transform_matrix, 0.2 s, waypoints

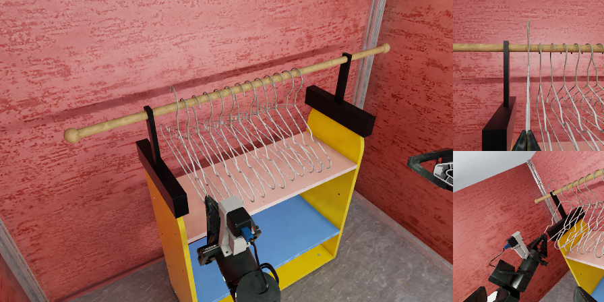R 214 -102 629, 56 81 18, 77 -43 -47, 71. L 393 188 546, 90 -2 44, -3 -100 1, 2. Camera -2 351 952, 73 -37 -57, -47 -88 -3
right matrix: 0.304 0.769 0.562 0.214 -0.399 -0.433 0.808 -0.102 0.865 -0.470 0.175 0.629; gripper: 0.071
left matrix: -0.443 -0.028 0.896 0.393 0.019 -1.000 -0.022 0.188 0.896 0.007 0.443 0.546; gripper: 0.002

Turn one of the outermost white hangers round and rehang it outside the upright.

right matrix: 0.302 0.768 0.565 0.215 -0.400 -0.436 0.806 -0.102 0.866 -0.469 0.175 0.629; gripper: 0.070
left matrix: -0.429 -0.104 0.897 0.285 0.041 -0.995 -0.096 0.209 0.903 -0.004 0.431 0.595; gripper: 0.000
